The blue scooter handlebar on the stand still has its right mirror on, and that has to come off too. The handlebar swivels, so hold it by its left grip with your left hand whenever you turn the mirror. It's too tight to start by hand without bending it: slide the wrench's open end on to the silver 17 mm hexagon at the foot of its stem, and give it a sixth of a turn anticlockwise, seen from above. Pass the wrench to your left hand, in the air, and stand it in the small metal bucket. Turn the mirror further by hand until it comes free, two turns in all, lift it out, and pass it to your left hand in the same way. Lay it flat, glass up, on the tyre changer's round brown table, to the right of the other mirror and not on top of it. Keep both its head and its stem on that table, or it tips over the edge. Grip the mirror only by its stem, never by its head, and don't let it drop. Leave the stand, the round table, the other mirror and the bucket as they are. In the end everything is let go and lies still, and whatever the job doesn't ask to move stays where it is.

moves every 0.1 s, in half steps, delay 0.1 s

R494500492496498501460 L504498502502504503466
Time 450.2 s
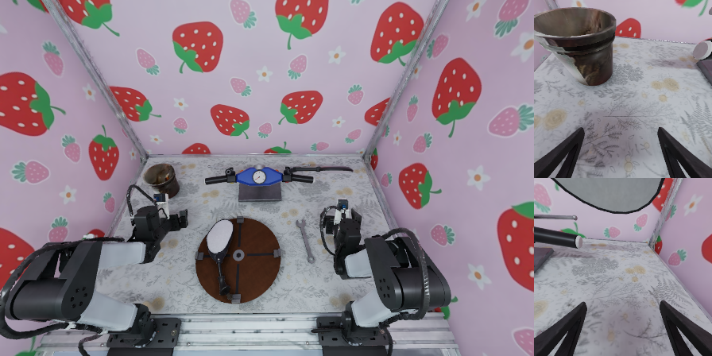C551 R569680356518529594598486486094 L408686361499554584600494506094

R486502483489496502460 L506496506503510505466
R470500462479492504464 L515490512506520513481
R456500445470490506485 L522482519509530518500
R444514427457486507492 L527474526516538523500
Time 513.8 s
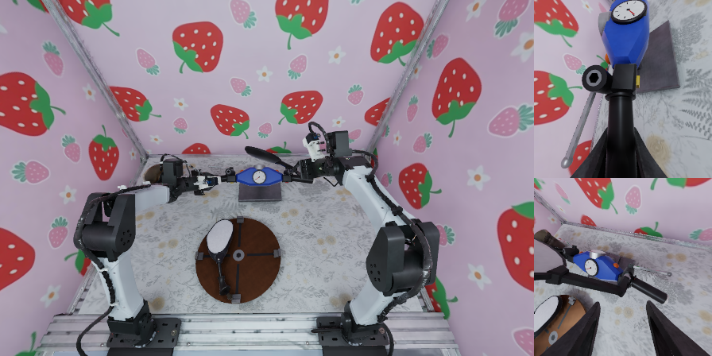C551 R531646380454567559589538526059 L449676393570547554511568427029

R487476492419610609500 L498496501
R487476492419610609500 L497496502
R488476493421610608500 L497496502
R488476493421610608500 L497496502
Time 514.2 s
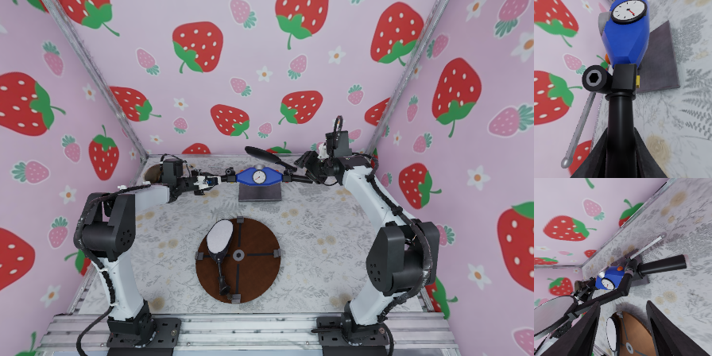C551 R531646380454567559562571468059 L449676393570547554511568427029

R488474493421610608500 L498496501
R488474493421610608500 L497496502
R488480496440586576500 L497496502
R487486499457560543500 L497496502
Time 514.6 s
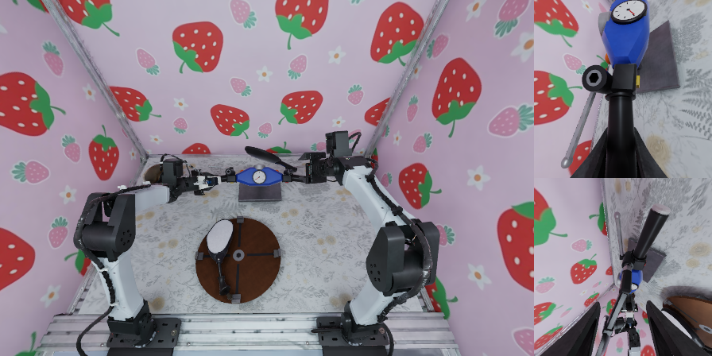C551 R531646380455567559488561421059 L449676393570547554511568427029

R488488501473536518500 L498496501
R491498504479524504500 L497496502
R495514503478520496500 L497496502
R496516501479516494500 L497496502
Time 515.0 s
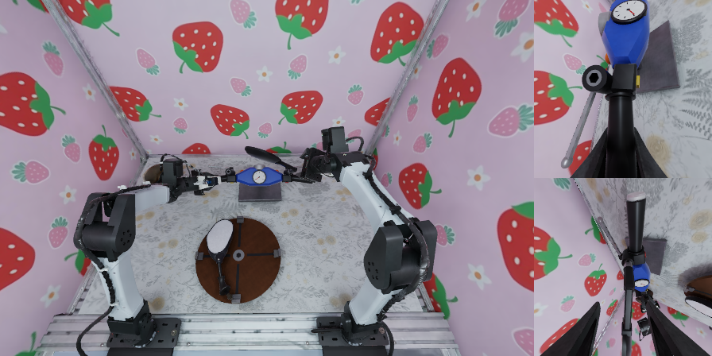C551 R529645382461571558472551419059 L449676393570547554511568427029

R495510496485510496500 L497496502
R497504492490506499500 L497496502
R497498492494502499500 L498496501
R494494494 L498496501
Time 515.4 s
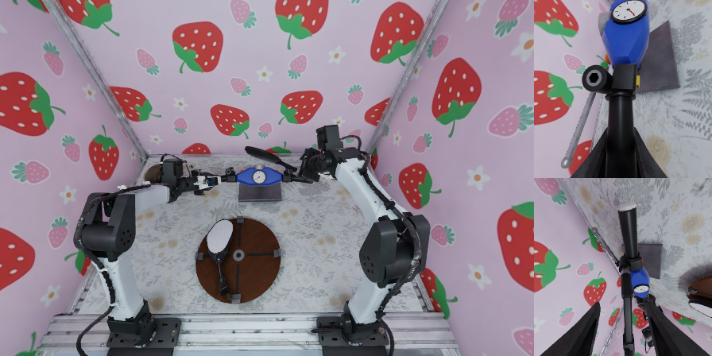C551 R530647382466575556469547417059 L449676393570547554511568427029

R492494496 L497496502
R492494498 L497496502
R493500497 L497496502
R496502498 L497496502
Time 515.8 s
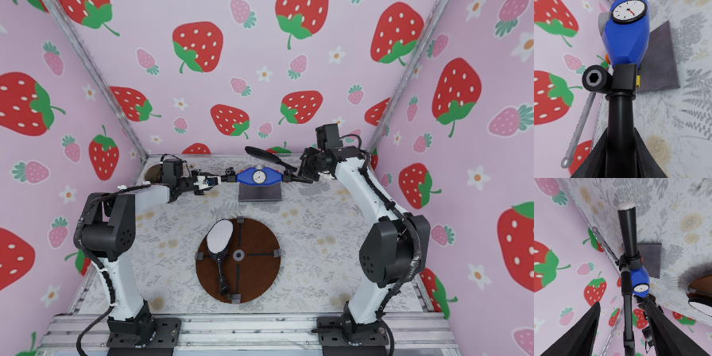C551 R529646382466576556469547417059 L449676393570547554511568427029

L497496502
L497496502
L498496501
L498496501
R494520516503500501500 L498496501
R488538529 L497496502
R486552533 L497496502
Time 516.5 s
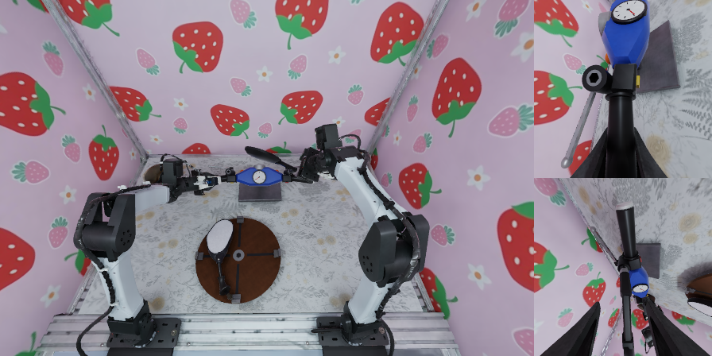C551 R529647382466576555469546417059 L449676393570547554511568427029

R486558529500500500500 L497496502
R492538517500500500460 L497496502
R497518509503500501460 L497496502
R501506504503502501460 L497496502
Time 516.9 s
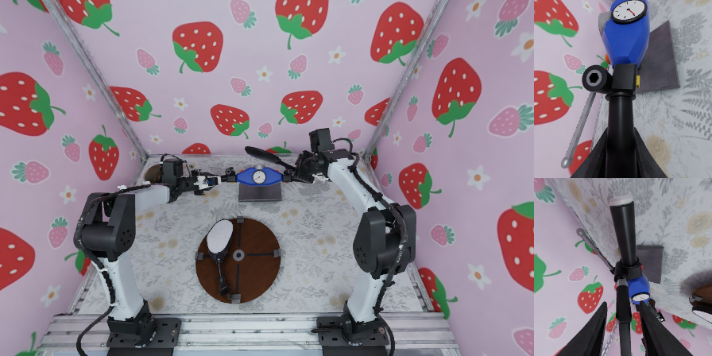C551 R526654386465577554470545416021 L449676393570547554511568427029

R502504503503502501480 L498496501
R501506502501500502483 L497496502
R500506500501500502483 L497496502
R500506500500500500483 L497496502
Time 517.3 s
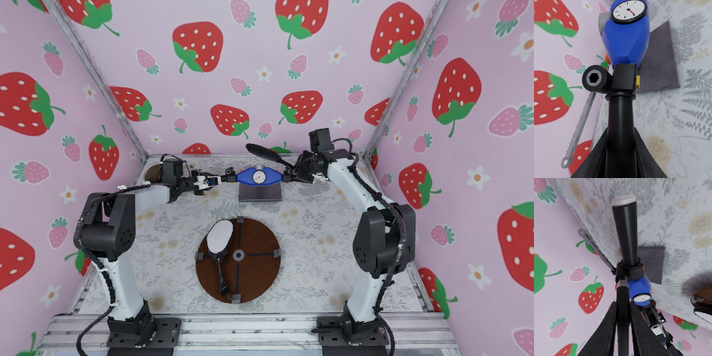C551 R527654386466577554470546416018 L449676393570547554511568427029

R502504499512464475490 L498496501
R502504499522426450490 L498496501
R502504499532394428490 L497496502
R502502499534376417490 L497496502
R503504498537366411490 L497496502
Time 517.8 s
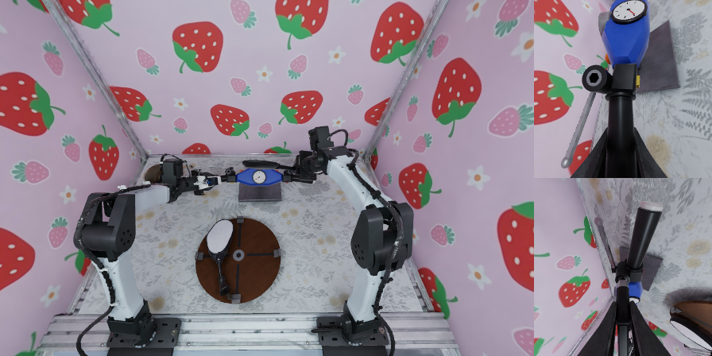C551 R526654386466580550514557419018 L449676393570547554511568427029

R503504498539360407490 L498496501
R502504496540358406490 L498496501
R502504496539358404490 L497496502
R503502498539358404490 L497496502
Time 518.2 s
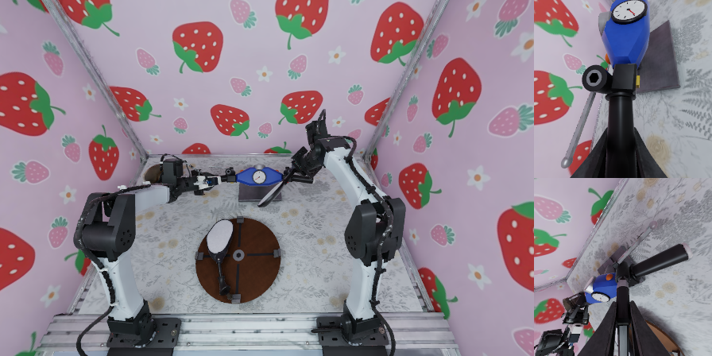C551 R527654386469584544573551454018 L449676393570547554511568427029

R505502497538358402490 L497496502
R505502497540356401490 L498496501
R505502497539356400490 L498496501
R505502497538356398490 L497496502
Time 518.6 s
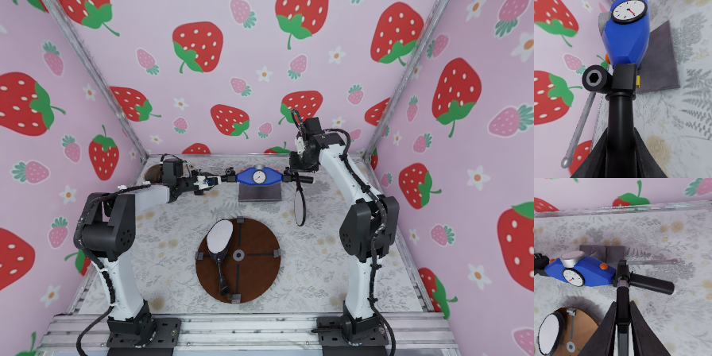C551 R527654386477587543597516519018 L449676393570547554511568427029

R508502497538358398490 L497496502
R508502497538358398490 L497496502
R511502498539360400490 L498496501
R510502501539360400490 L497496502
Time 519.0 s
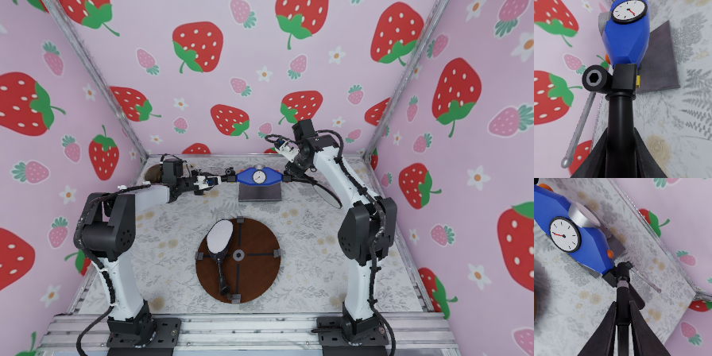C551 R526654386487587548561469573018 L449676393570547554511568427029

R511500502540360398490 L497496502
R511500502529398425490 L497496502
R511500505519436449490 L498496501
R511490498509466470490 L498496501
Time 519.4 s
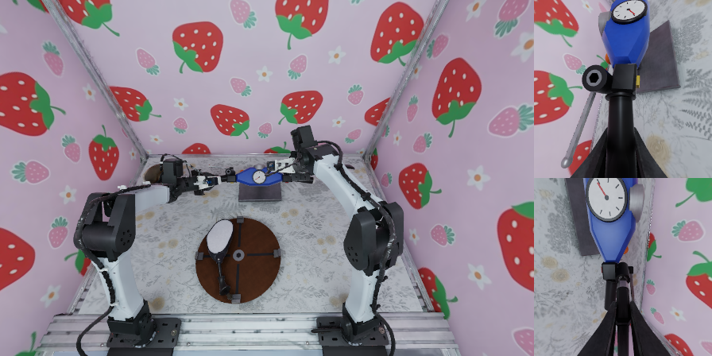C551 R526654386489583555491444582018 L449676393570547554511568427029

R512484492507482481490 L497496502
R513474484505494489490 L497496502
R516462477503500493490 L497496502
R522444464501506497490 L498496501
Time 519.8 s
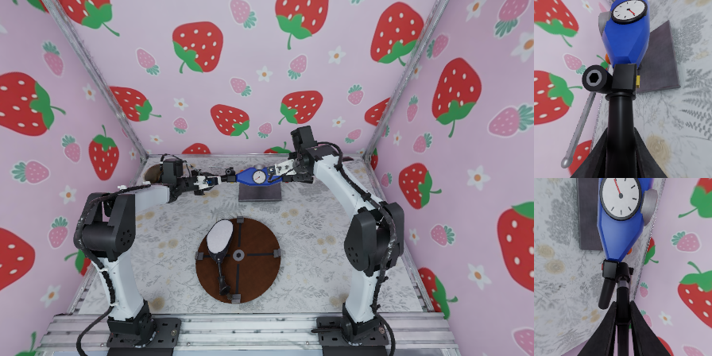C551 R526654386489583555484444581018 L449676393570547554511568427029

R528426452500508500490 L497496502
R527426453500508500490 L498496501
R526434456501506497490 L497496502
R521452469 L498496501
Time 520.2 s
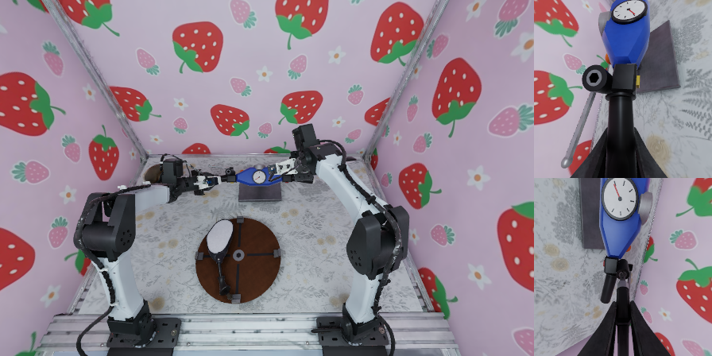C551 R528649382489583554486445582018 L449676393570547554511568427029

R516462484 L497496502
R513458491507504500490 L498496501
R511456495510504501490 L498496501
R511456498510504501490 L498496501
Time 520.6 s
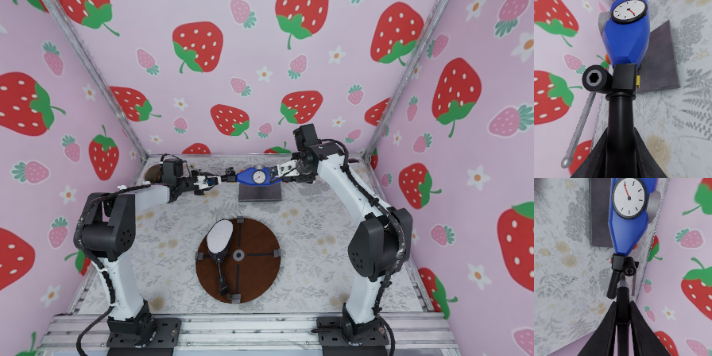C551 R529649380491585552486447584018 L449676393570547554511568427029

R510460501510502501490 L498496501
R507474503506502501490 L498496501
R504494502 L497496502
R501508502 L497496502
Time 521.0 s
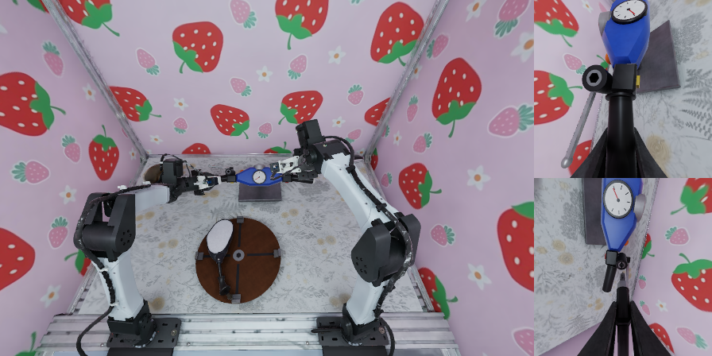C551 R529643380491582556487443581018 L449676393570547554511568427029

R498510501 L497496502
R498510501 L498496501
R498510501 L498496501
R499510503 L498496501
R498508501 L498496501
R498508501 L498496501
R498508501 L498496501
R499508503 L498496501
R499508503 L497496502
R498508501 L497496502
R498508501 L498496501
R498508501 L498496501
R498506501 L498496501
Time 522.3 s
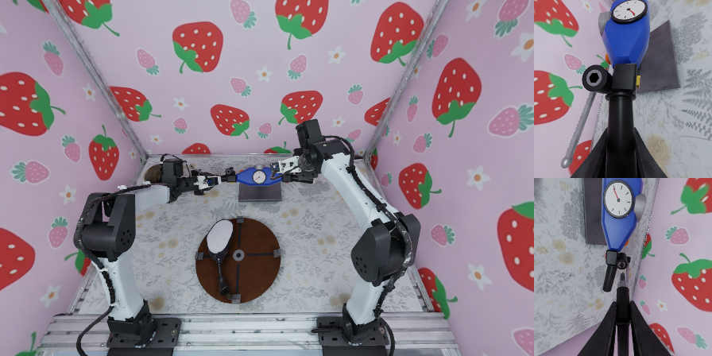C551 R529644380491583556487444581018 L449676393570547554511568427029

R498504501 L497496502
L498496501
L498496501
L498496501
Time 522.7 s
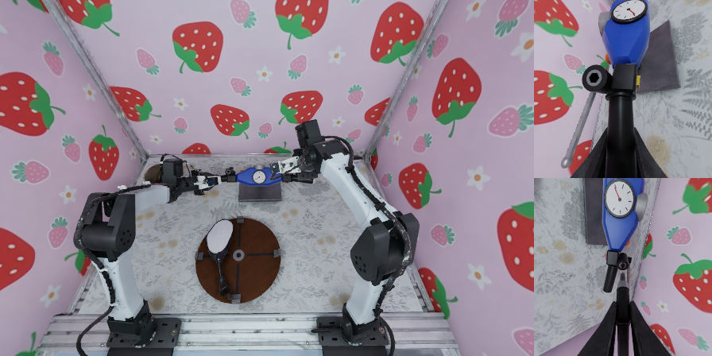C551 R529644380491583555487444582018 L449676393570547554511568427029

L497496502
R496498498498502504490 L498496501
R493498497497504509490 L498496501
R484498491491510518490 L498496501
R478496486484514527490 L498496501
R472492483481518537490 L498496501
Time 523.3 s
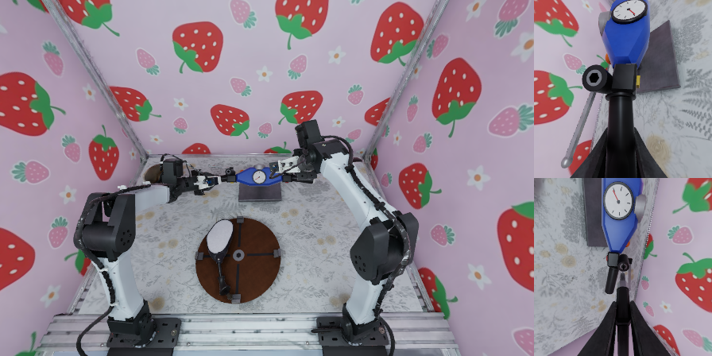C551 R528645379489584554492445583018 L449676393570547554511568427029

R468494478477520542490 L497496502
R468496473474522544490 L497496502
R468498473471524546490 L498496501
R468496473471524546490 L498496501
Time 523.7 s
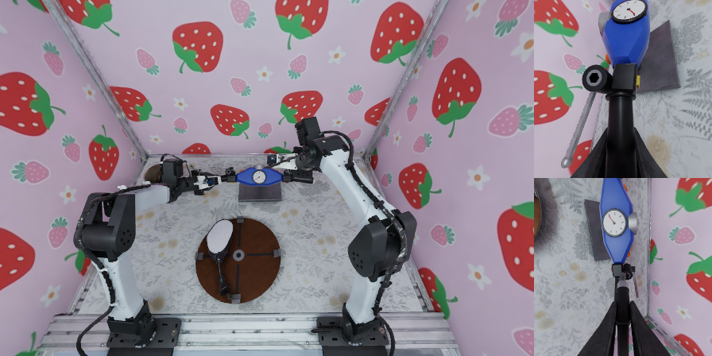C551 R524644377479585548509453588018 L449676393570547554511568427029

R467496472470524549490 L498496501
R464494471470522549490 L498496501
R464492471470522549490 L498496501
R462492472470522549490 L496496501
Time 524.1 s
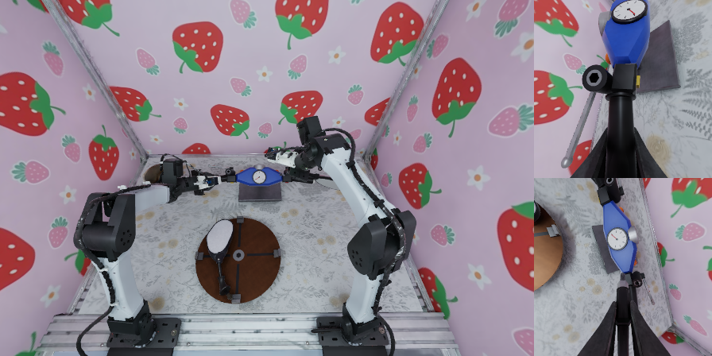C551 R519643374465584541531469590018 L449676393570547554511568427029

R461494471468522550490 L496496501
R463494470470522552490 L486488490502498499537
R462496468470522552490 L472480480502498499537
R463486470474522551490 L456466460502498499531
